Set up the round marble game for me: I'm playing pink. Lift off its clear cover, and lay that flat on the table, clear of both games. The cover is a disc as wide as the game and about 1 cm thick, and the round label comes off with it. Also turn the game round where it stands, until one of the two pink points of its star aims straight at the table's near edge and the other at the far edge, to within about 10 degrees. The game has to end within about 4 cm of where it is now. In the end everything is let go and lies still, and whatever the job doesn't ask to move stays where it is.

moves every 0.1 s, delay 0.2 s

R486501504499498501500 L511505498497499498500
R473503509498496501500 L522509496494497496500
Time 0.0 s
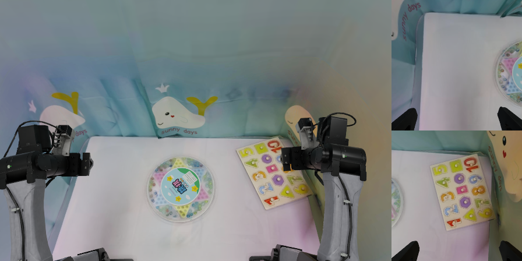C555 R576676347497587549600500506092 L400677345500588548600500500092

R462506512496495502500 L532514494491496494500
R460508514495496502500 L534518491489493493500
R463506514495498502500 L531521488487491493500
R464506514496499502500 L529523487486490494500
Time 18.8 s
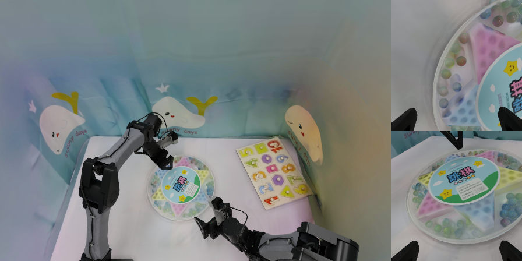C555 R502738323436542564576521562092 L460739376530595496566476429092

R498482507505502505500 L499514492496500501500
R498483507505502505500 L500512494496500500500
R498484507505502505500 L500510496
R498484506505502505500 L501507499
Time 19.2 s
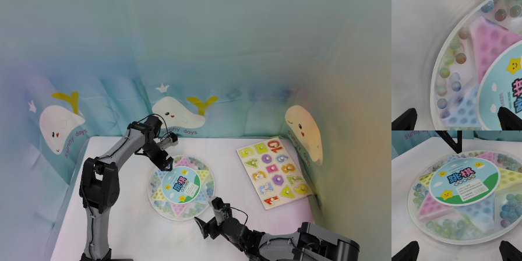C555 R502737323436541564575521562092 L460741374529596493566475429092

R498484506505502505500 L502507499
R498484506504502505500 L501507499
R498484506504502505500 L501507499
R498484506504502505500 L501507499
R498484506504502505500 L501507498
R498484506504502505500 L502507498
R498486506504502504500 L501506499
R498489505504501503500 L501505499
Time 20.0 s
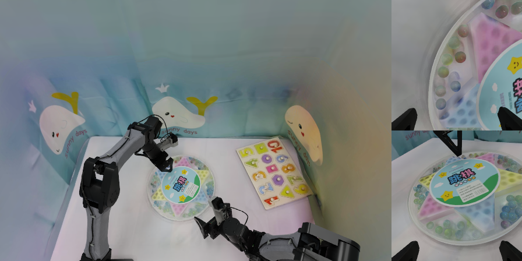C555 R502736323435540565575522562092 L460741374529595493566475429092

R499492505503501502500 L501505499
R499493505502502502500 L501505499
R499495504 L501505499
R499495503 L501505499
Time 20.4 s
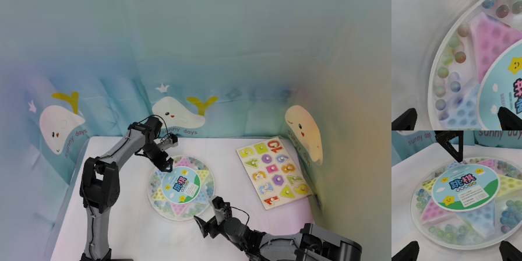C555 R502735324435538566575522563092 L460742374529595493566474429092

R499495503 L501505499
R499495503 L501505499
R499495503 L501504499
R499495503 L501502500
R499495503
R499496503
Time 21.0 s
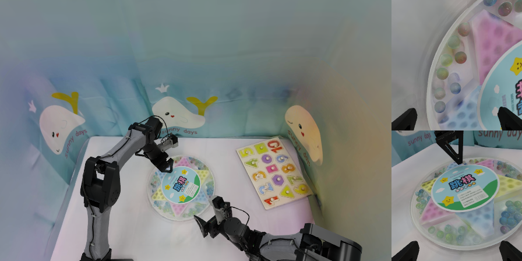C555 R502734324435537566575522562092 L460743374529595491566473430092

R499497502
R499497501
R499497501
R499498501
R498498501
R498498501
R499498501
R499498501
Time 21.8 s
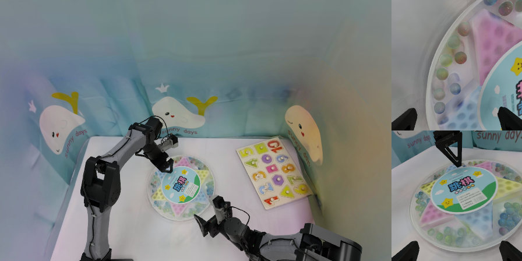C555 R502734324435536567576522562092 L460743374529595491566473430092

R499499501
R499499501
R499499501
R499499501
R499499501
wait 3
R496499506502498496500
R494499511503496492500
R494507511503494486500
R496522504501492480500
R499537496499490476500
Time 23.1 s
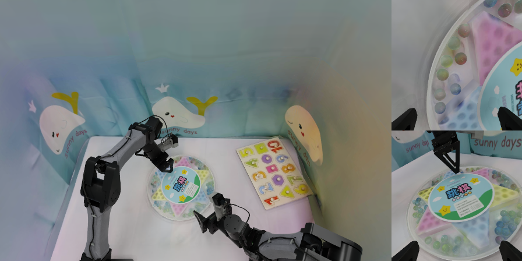C555 R501730329437533570577518561092 L460743374529595491566473430092

R501542493498490476500
R501533493498492482500
R502526493498494488500
R502521492497495492500
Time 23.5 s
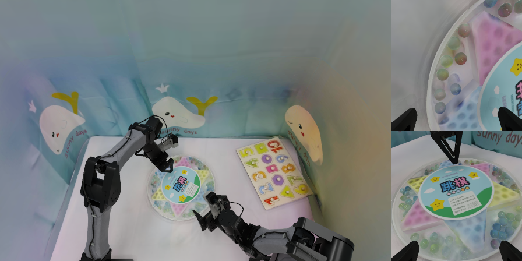C555 R501738329440544567576503565092 L460743374529595491566473430092

R503520492497496494500
R503517492497496495500
R504516492498496496500
R505516492498496497500
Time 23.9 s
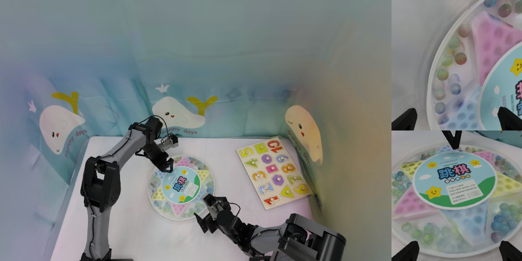C555 R502742329442549566575500566092 L460743374529595491566473430092

R506518491497496497500
R507518490497497496500
R507518490496497495500
R507518490496497495500
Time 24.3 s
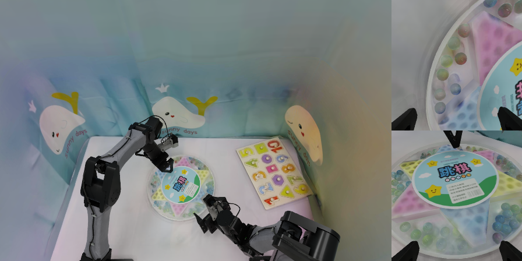C555 R501742329441547566575500567092 L460743374529595491566473430092

R507518490496497494500
R508518489496497494500
R508518489496497494500
R508518489496497494500
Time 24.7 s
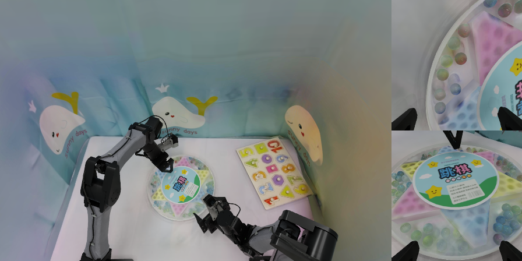C555 R501742329441547566575500567092 L460743374529595491566473430092

R508518489496497494500
R508518489496496494500
R508518489496496494500
R508518489496497494500
R508518490496497494500
R508518490496497494500
R508518489496497494500
R500500500500500500500
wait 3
R499492499501499502500
R499484499502499505500
R505493494500498502500
R513507488497498497500
R515518487495497493500
R518528484493497490500
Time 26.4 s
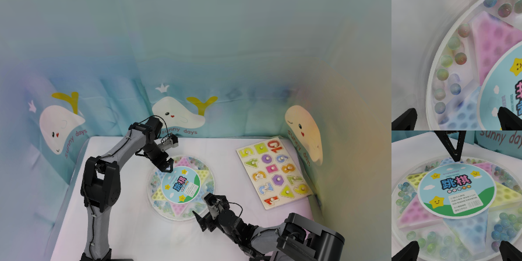C555 R500737330438540568575502567092 L460743374529595491566473430092

R517530484493497489500
R517531484492496489500
R515529485493496489500
R509524488494496491500
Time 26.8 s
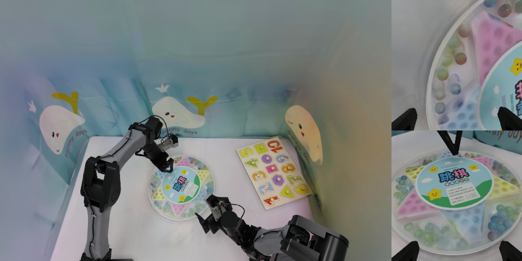C555 R503741328440545566575501567092 L460743374529595491566473430092

R505521490495497493500
R502519492495497494500
R499518494496497494500
R496512496497497497500
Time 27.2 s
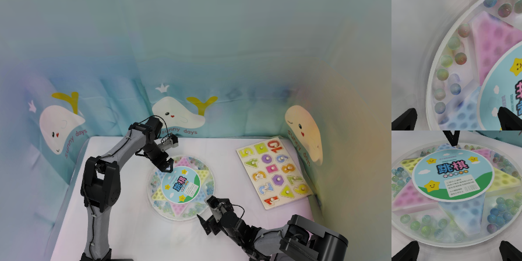C555 R505744327442549565575500567092 L460743374529595491566473430092

R494507497498497498500
R492502498499497500500
R492500498499497501500
R493502497499497500500
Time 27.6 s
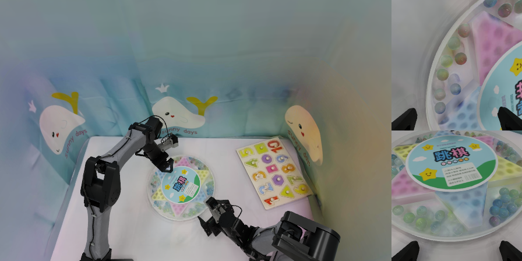C555 R505746327443552564574499567092 L460743374529595491566473430092

R495503496499497500500
R495502496499497500500
R496502496499497500500
R496502496499497500500
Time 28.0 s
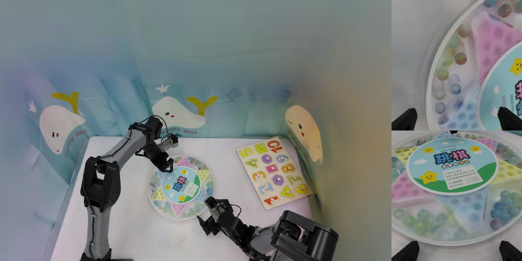C555 R504746328443551564575499567092 L460743374529595491566473430092

R496502496499497500500
R496502496499497499500
R496503496499497499500
R496503496498497499500
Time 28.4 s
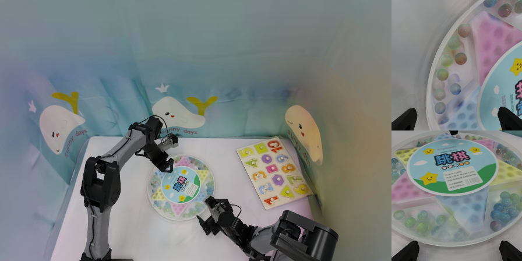C555 R504746328443551564574499567092 L460743374529595491566473430092

R496503496498497499500
R496503495498497499500
R496503495498497499500
R496503495499497499500
R495503494498495499500 L505499492497501498500
R493504491498493499500 L511497485494502496500
R493504492498493499500 L517495478491503494500
R493504492498494499500 L520494473489503493500
R494503494498495499500 L523493471489504492500
R495503494499495499500 L525492468488504491500
R492497497500496501500 L525493467487504491500
